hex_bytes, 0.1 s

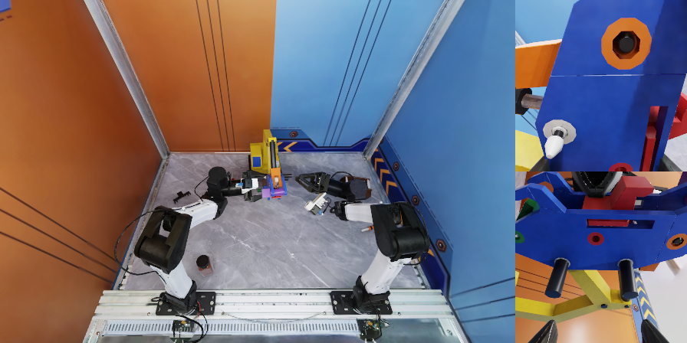R 158 610 486, -96 -17 21, 4 -86 -51, 64. L 36 623 465, 100 -2 9, 9 51 -86, 71. Camera 874, 0 76 65, 100 0 0

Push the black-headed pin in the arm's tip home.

800800800800800800541800800800800800800B17
